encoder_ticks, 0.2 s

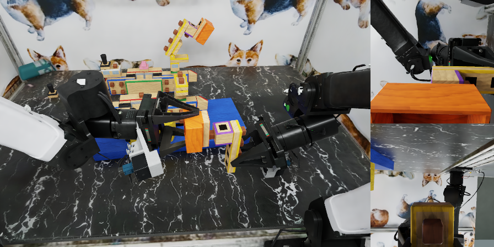R joints -3 72 37 -63 -66 77, 157 -155 127, -4 91 -41, -100 -7 -5, 31. L joints -47 91 32 63 51 89, 161 -66 212, -14 -99 4, 4 -5 -100, 64. Camera -158 -35 505, 74 -4 -67, -6 -100 0
2014,2868,2469,1336,1293,2928,31,1508,3080,2414,2761,2632,3065,64

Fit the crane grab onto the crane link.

2014,2868,2469,1336,1293,2928,0,1497,3086,2422,2760,2618,3067,23
